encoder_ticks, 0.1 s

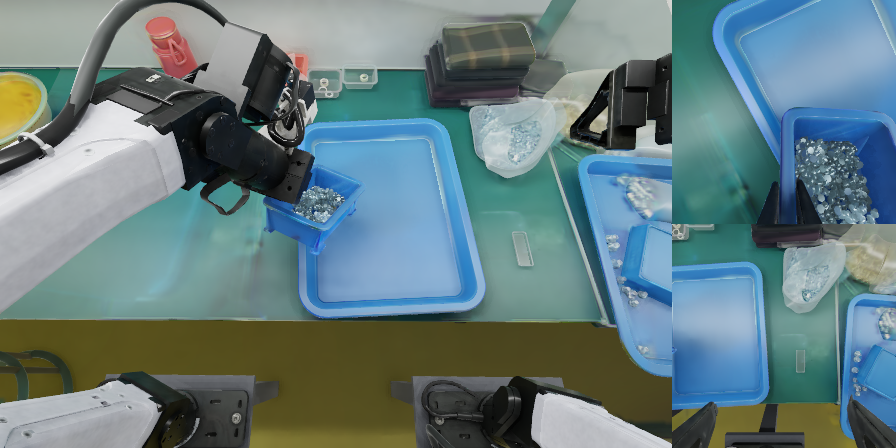R joints -14 78 98 -85 -5 -12, 272 -279 307, 45 0 -89, -1 -100 0, 92. L joints -25 86 67 -46 7 -3, 313 64 142, 33 -28 -90, -41 -90 13, 11. Camera 59 3 557, 41 0 -91, 1 -100 0
1893,2932,3164,1083,1987,1915,92,1765,3031,2808,1522,2126,2012,11

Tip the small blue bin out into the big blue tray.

1893,2932,3164,1083,1987,1915,92,1721,3124,2923,1454,2006,1811,0
